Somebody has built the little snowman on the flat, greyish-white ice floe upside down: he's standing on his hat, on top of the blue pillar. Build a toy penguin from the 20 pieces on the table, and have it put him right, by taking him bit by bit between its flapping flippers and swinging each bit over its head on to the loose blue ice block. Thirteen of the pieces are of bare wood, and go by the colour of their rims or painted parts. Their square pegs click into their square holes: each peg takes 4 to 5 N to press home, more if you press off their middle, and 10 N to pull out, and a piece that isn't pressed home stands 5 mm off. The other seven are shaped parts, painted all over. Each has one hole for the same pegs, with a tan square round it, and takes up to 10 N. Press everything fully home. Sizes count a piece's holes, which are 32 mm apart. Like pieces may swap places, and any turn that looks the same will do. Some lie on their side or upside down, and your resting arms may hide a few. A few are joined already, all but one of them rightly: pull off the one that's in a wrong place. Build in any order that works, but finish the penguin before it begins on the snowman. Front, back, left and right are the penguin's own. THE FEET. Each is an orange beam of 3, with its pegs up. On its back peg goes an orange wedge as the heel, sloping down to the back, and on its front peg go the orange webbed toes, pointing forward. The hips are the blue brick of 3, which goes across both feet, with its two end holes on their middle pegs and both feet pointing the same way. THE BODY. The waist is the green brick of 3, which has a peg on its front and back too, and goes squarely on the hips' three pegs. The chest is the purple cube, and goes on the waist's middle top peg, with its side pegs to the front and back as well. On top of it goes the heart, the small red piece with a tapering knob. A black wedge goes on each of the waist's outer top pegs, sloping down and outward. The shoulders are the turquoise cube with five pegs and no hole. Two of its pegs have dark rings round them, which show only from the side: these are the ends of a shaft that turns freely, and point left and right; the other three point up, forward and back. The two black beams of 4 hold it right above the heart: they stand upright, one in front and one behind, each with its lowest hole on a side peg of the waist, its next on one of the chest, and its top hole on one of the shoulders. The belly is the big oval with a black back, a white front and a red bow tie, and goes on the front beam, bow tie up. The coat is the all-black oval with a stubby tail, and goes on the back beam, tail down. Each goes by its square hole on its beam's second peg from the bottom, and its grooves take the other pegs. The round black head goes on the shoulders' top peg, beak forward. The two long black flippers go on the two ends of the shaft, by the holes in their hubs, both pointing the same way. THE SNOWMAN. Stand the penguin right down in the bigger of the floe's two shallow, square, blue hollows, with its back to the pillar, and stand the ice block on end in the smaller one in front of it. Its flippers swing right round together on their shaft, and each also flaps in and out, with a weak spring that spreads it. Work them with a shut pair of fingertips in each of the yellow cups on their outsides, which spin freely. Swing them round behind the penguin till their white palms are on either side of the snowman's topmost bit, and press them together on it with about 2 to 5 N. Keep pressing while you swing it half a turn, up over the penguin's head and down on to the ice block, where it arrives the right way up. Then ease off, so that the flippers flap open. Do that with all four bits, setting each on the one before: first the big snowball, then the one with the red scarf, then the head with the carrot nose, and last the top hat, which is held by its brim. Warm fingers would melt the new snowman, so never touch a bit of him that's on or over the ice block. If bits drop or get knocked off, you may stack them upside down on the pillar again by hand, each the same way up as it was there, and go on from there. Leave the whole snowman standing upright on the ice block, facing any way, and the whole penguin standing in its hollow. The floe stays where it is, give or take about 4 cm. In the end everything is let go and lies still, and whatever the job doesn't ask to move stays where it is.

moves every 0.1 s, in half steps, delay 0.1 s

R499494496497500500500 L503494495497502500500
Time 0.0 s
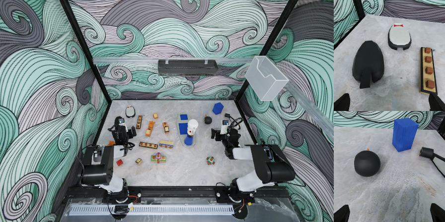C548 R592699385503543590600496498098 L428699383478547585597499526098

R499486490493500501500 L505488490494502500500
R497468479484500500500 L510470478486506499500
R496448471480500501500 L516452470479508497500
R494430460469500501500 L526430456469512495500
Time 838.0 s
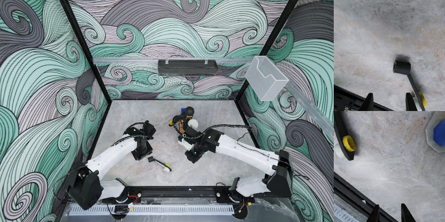C548 R534682327484598511574505567025 L469690331498600504581499559038

R575470501506516498500 L540524494499470511500
R575470501506516498500 L540520500504468510500
R579474500505516496500 L544518499508466512500
R597472498505520496500 L554524495506466513500
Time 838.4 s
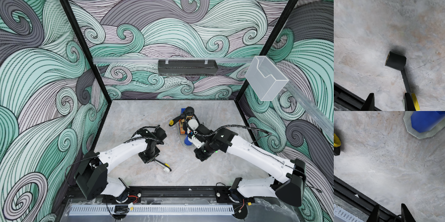C548 R545679329485598514581504558025 L477694329493600502573503569036

R575472496506512498500 L537522497505472512500
R574474494505510496500 L528518499505472512500
R578474493503512495500 L526516499506474513500
R593472494503516495500 L530518498506476513500
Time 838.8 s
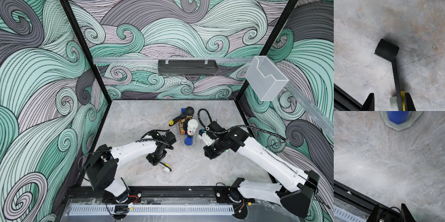C548 R557676330486598517587504549025 L486697328490599503563504577036

R572476491505510496500 L520516496505482512500
R570478492505508496500 L509514498504486510500
R574482500505510496500 L503510500504488510500
R587480506505516496500 L504510499502490511500
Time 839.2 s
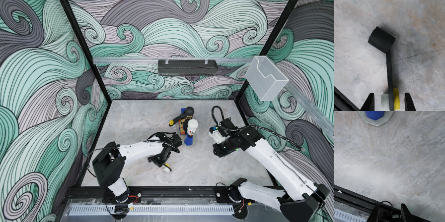C548 R569673331490597520592502538025 L491699328487599505557503582036

R583490516505514496500 L500510497501494510500
R570500526503510497500 L495508497501496510500
R559508534504506499500 L490506498501498510500
R537508531 L490506498498500510500
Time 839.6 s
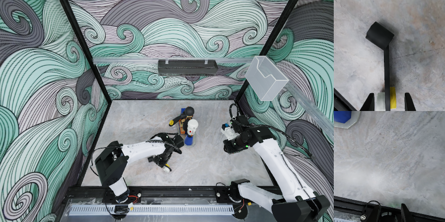C548 R583673335495598521597499524025 L492700328487599505554503584036

R529506530506498500500 L489508496498500510500
R523502530508498501500 L489508496498502510500
R522502529508498501500 L489508496498502510500
R519502526508498501500 L487508498498502510500
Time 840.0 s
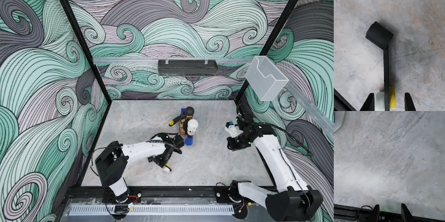C548 R589675339497598521598499520025 L493700328487599505553502585036

R513500521507498502500 L487508498498502510500
R509498516507498502500 L489508496498502510500
R507498515506498500500 L487508498498502510500
R508498512506498500500 L487508498498502510500
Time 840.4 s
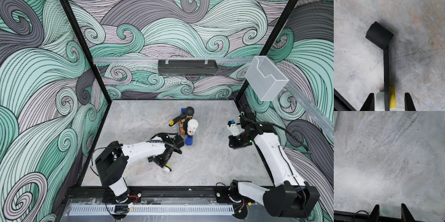C548 R593676342497598522598499518025 L493700328487599505553502585036

R509498513 L489508496498502510500
R509498513506500500500 L489508496498502510500
R504496510 L487508498498502510500
R500494506506496500500 L489508496498502510500
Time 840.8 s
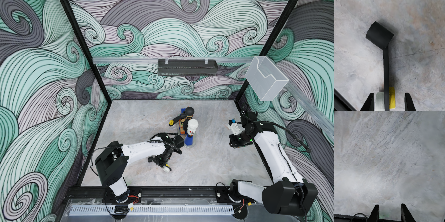C548 R595677344498597522599498516025 L493700328487599505553502585036

R497492503504496502500 L489508496498502510500
R497494500 L487508498498502510500
R497494500 L487508498498502510500
R497492500 L489508496498502510500
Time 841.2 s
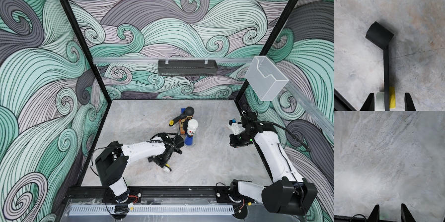C548 R595677345498597523599498517025 L493700328487599505553502585036

R496492501 L489508496498502510500
R494492500 L487508498498502510500
R494492500 L487508498498502510500
R494492500 L489508496498502510500
R494492500 L489508496498502510500
R494492500 L487508498498502510500
R496492501 L489508496498502510500
R497492500 L487508498498502510500
R500492500 L487508498498502510500
